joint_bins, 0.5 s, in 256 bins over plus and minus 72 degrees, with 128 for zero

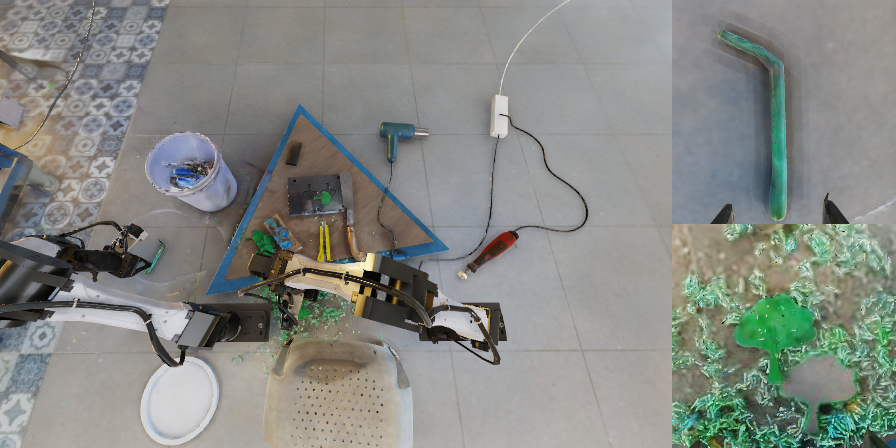R joints 75 144 106 -55 -14 -97, 80 134 57, -25 1 -97, 15 99 -3, 75. L joints 66 131 80 -42 10 89, 178 648 50, 13 -12 -98, -38 -92 6, 40. Camera 60 30 799, 31 0 -95, 0 -100 0

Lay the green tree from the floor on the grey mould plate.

128 128 127 129 128 128 212 128 128 128 128 128 128 111
